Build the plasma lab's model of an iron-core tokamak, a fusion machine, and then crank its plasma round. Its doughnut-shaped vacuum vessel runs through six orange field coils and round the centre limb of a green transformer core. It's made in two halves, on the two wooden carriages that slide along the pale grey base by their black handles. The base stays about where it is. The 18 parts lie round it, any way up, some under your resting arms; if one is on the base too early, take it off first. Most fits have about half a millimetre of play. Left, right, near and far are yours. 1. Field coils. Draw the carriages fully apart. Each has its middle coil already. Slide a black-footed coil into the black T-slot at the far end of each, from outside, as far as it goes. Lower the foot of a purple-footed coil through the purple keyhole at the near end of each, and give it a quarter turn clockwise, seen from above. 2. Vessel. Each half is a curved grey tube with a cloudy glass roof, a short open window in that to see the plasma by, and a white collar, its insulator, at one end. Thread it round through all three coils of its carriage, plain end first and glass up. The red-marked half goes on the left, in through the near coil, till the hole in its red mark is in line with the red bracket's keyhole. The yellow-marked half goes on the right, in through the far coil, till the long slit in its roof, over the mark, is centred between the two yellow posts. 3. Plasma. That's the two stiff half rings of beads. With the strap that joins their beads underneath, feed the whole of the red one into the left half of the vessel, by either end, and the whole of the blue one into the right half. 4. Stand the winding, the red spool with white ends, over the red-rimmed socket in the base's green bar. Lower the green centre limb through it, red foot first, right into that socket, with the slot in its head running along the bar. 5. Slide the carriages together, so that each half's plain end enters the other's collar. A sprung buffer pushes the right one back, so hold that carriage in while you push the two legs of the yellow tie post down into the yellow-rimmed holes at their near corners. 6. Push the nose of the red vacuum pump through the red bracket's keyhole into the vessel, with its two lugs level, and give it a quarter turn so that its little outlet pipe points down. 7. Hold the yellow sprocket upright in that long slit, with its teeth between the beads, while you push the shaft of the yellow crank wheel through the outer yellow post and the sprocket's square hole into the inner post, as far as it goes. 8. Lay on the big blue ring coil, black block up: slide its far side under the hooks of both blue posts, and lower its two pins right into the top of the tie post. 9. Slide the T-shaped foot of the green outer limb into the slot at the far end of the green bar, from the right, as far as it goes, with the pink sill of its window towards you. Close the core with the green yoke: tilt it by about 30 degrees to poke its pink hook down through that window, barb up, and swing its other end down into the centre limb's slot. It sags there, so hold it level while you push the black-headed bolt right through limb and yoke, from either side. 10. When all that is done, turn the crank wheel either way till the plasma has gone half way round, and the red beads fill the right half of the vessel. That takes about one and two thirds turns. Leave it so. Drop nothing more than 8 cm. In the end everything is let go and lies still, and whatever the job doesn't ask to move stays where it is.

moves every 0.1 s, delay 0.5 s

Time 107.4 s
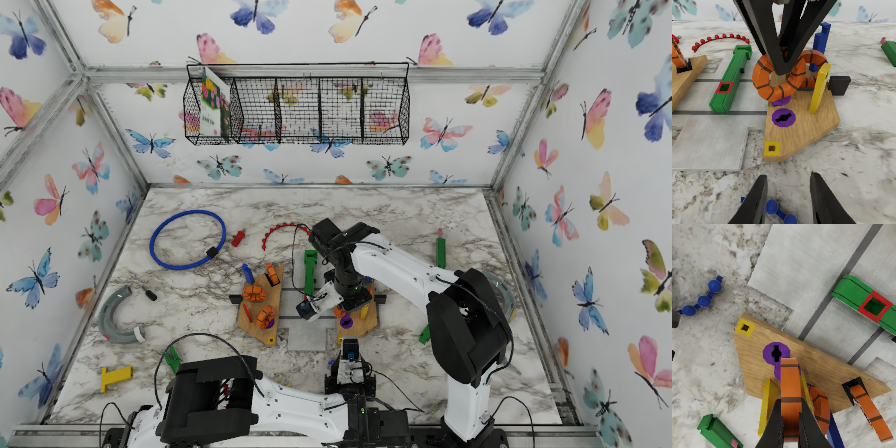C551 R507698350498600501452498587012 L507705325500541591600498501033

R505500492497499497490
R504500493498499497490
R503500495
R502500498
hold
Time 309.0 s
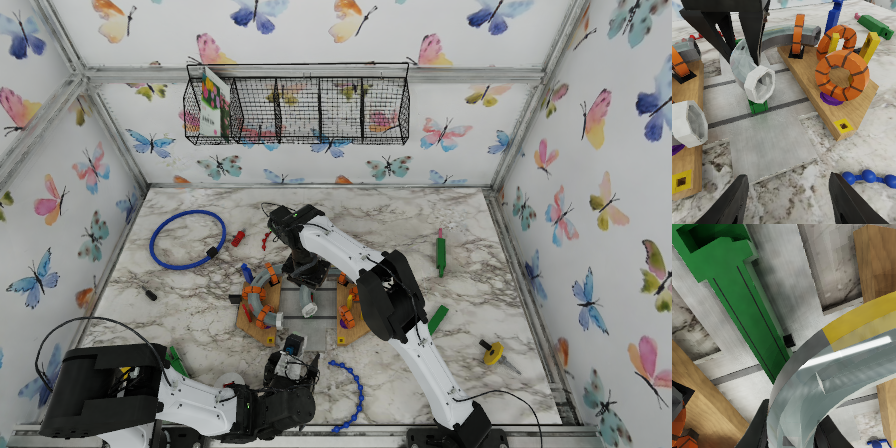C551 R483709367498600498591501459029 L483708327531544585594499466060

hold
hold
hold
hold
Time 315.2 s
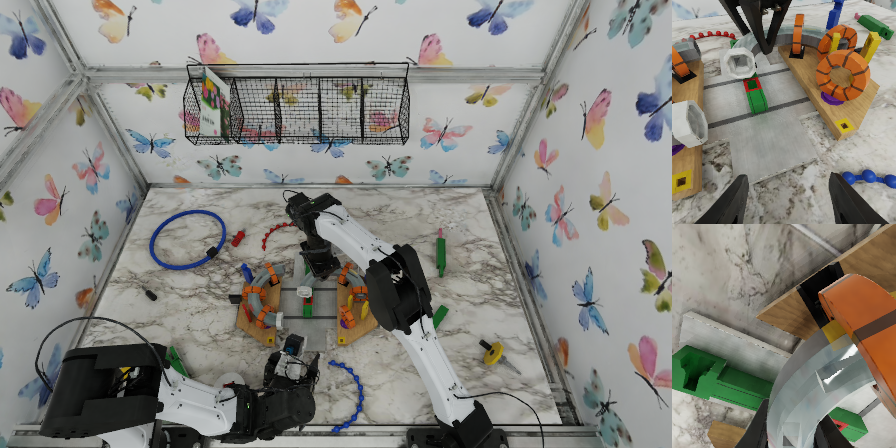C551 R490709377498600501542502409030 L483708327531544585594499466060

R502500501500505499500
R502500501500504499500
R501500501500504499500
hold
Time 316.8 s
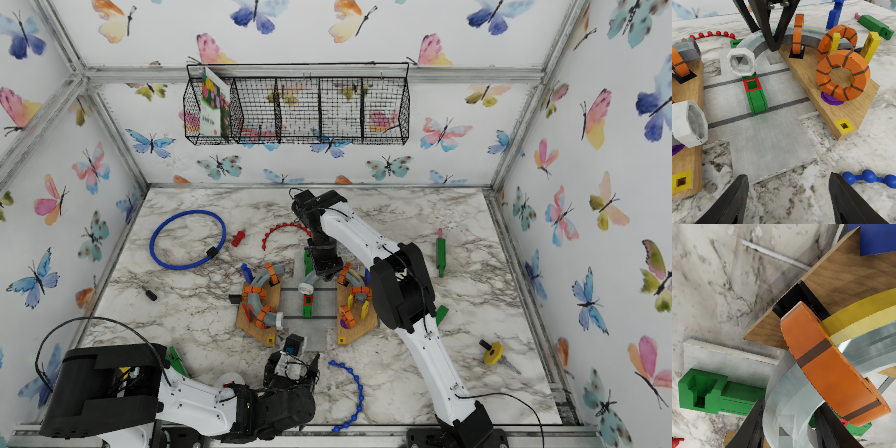C551 R493708377499600499528499404044 L483708327531544585594499466060

R493503508504497503500
R494503507504498503500
R495503506503499502500
R496501504
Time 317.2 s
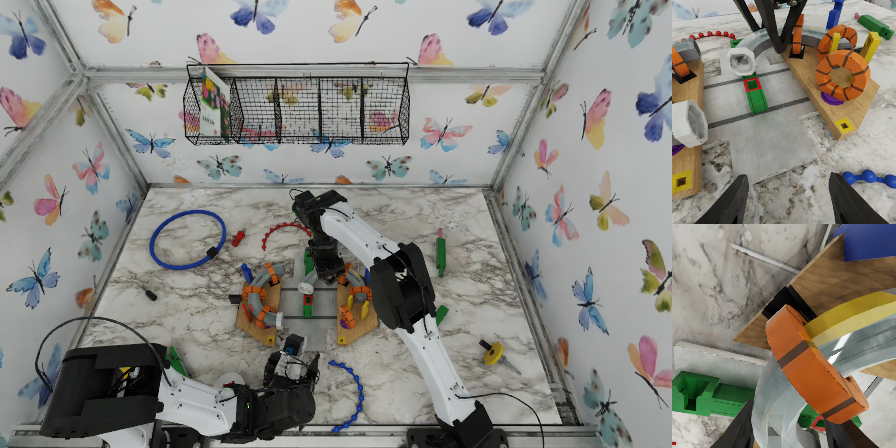C551 R494708376500600497530497405050 L483708327531544585594499466060

R497497503
R498497501
R499498500
R499498500
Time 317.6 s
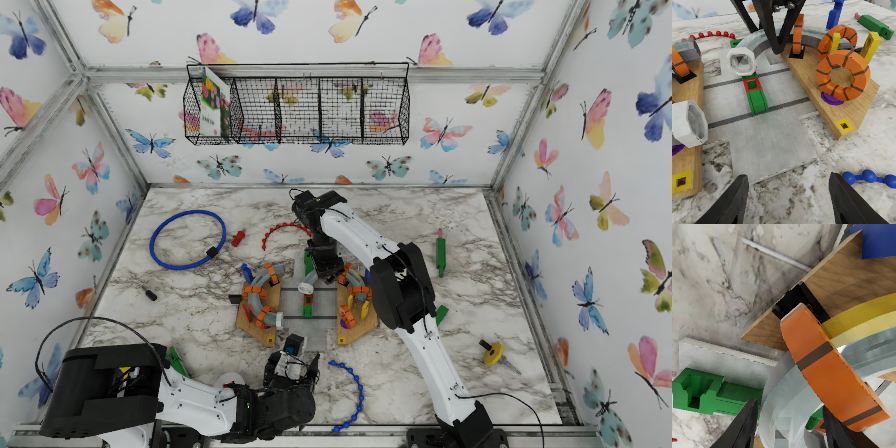C551 R493710377499600499532500405050 L483708327531544585594499466060

R500498499
R500498499
R500498500
R500498500
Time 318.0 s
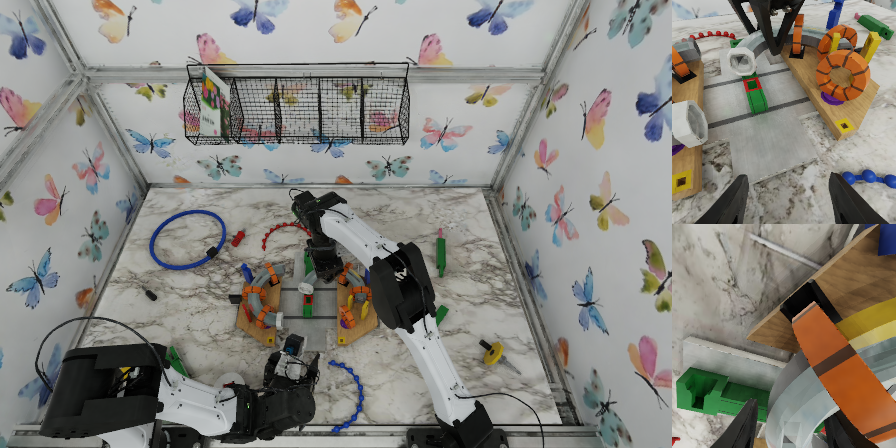C551 R492710378498600501532501405050 L483708327531544585594499466060

R500498500
R500498500
R500498500
R500498500
R500498500
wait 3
R501498500 L500496506499499502500
R501496500 L500492511498498504500
R500492500 L499483521497498506500
R500488500 L498474530495497508500
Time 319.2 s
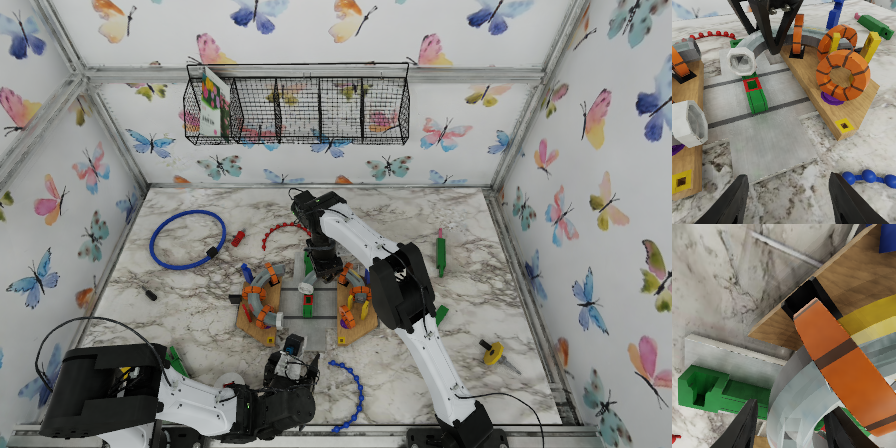C551 R492709378497600501532502405050 L483708327531544585594499466060

R501488500 L497473529495498508500
R504488499 L493474526494499509500
R507486498499499499500 L486477523492500512500
R508483499499498499500 L481475525492500512500
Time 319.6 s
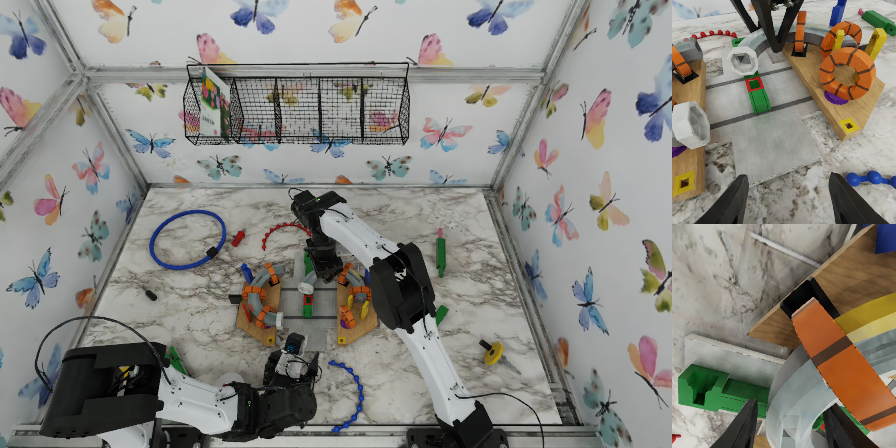C551 R492708378498600501532501405050 L482708329528545585595502468060

R507488499 L487480516494501509500
R519480503500493500500 L480477517492501509500
R531474505501489501500 L471474521489501511500
R540469506502485502500 L462471526489499510500
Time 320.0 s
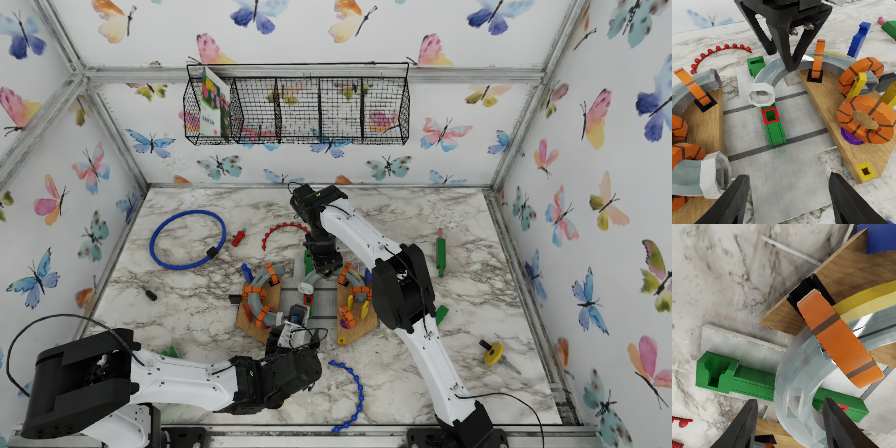C551 R492704378497600502532503405050 L481699339521550584596505473060

R546469507503483502500 L462473523489499509500
R545476504503482502500 L464484515488502509500
R540484501503480501500 L463492511487502509500
R537488499503479501500 L461492510487502507500
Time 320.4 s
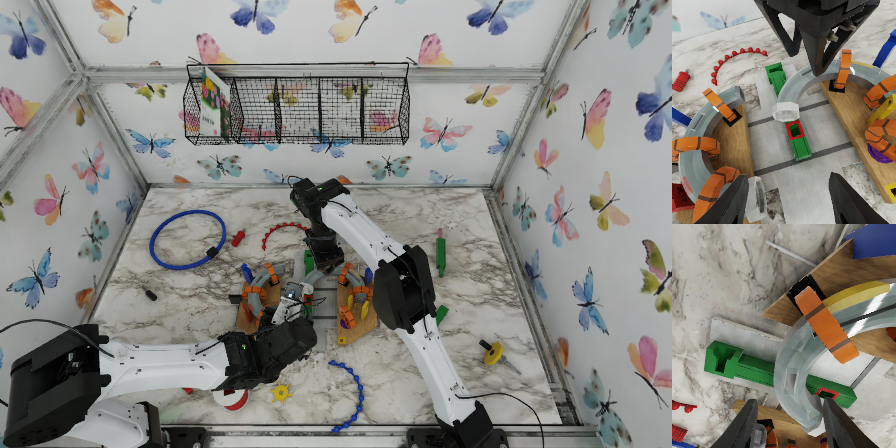C551 R493698378496600503536504407050 L475693346514557581596512475060

R535487502505479501500 L461489509488502505500
R535486502506479501500 L462486508488502503500
R535486501507480501500 L462485505489502502500
R535487500507480501500 L462485502489502501500
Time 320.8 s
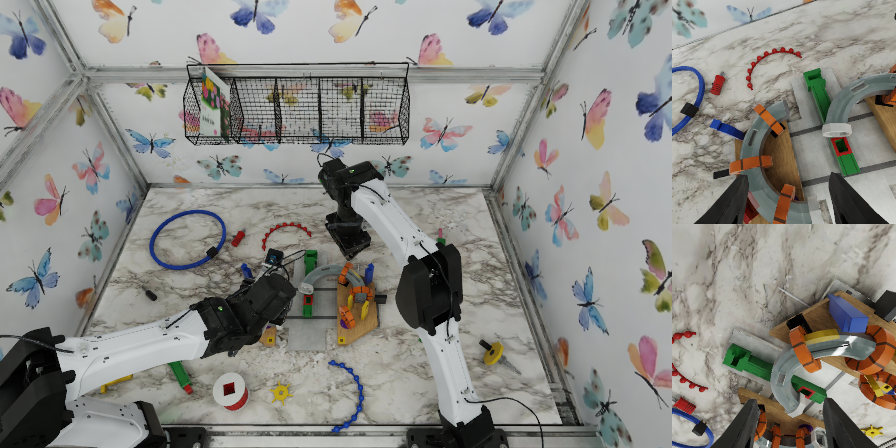C551 R508685379492599507549510413050 L460686356503566575596519480060

R534489498507480501500 L462484498489503500500
R533490498508479500500 L462483495489503499500
R532491496508479500500 L463482493489503498500
R531492495508480499500 L464482489490503497500
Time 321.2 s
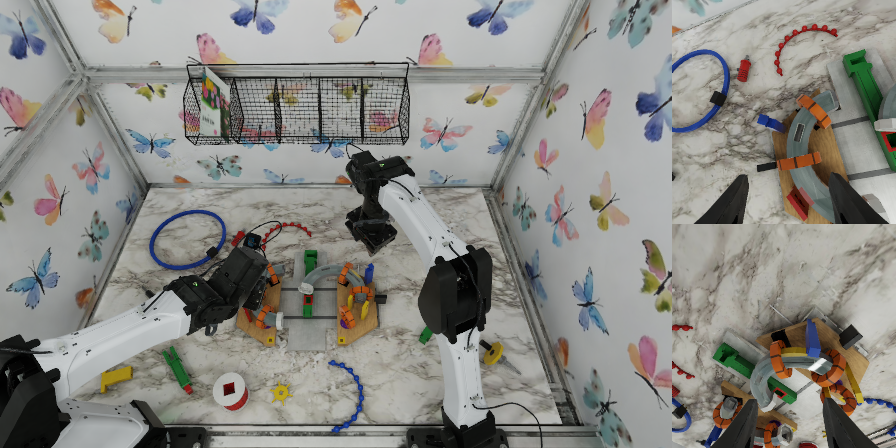C551 R519679378490599509562513422050 L448684360496574567596522481060

R530493494508480499500 L464482486490503496500
R529494494508480499500 L465482483491503495500
R528495493509480498500 L467479480492503493500
R527497492509480497500 L470478477493503492500
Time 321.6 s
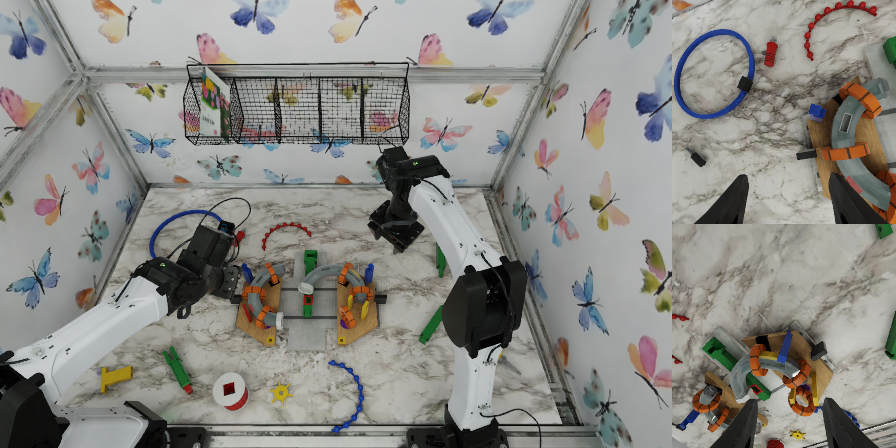C551 R532672374488598514575518437050 L431681361493582557596521482060

R526497491509480497500 L472478474493503491500
R526497490510479496500 L475477471494503490500
R528498489510479496500 L478476468495503490500
R523501491509481496500 L486479471497504490500
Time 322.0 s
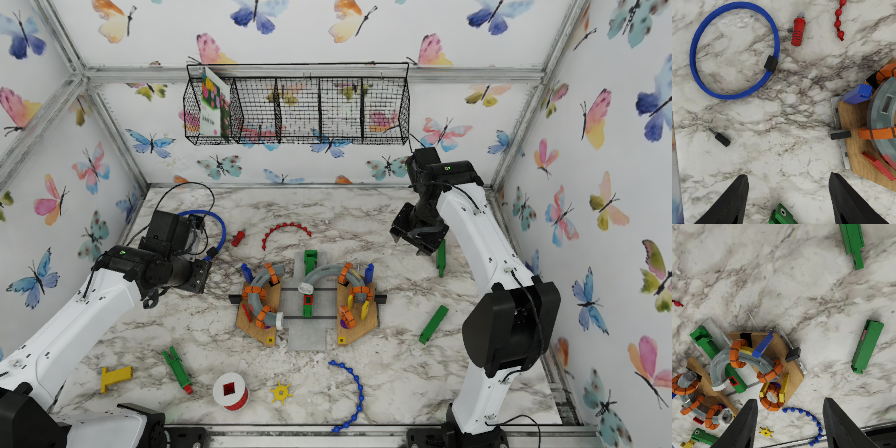C551 R543668369487597519585520451050 L417677358493587549597517484060

R523501489510479495500 L493481475499504491500
R524503486511477493500 L498483479500505492500
R518504491509482495500 L502486486500505493500
R517503492509482494500 L505488491501504495500
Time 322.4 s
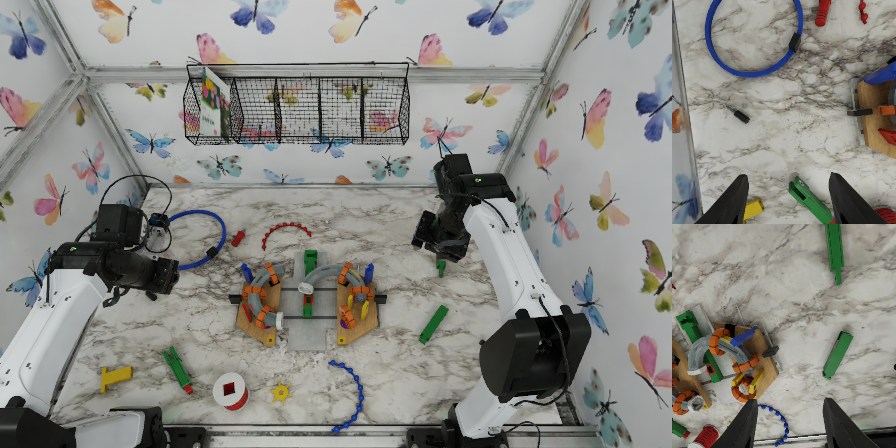C551 R552665362487596524593520468050 L404672352497591542599509488060

R514505494509482494500 L508490496502504496500
R514508492508483494500 L507492497502503497500
R514507493508485494500 L506491499503502497500
R510505497507486495500 L505491499503502498500
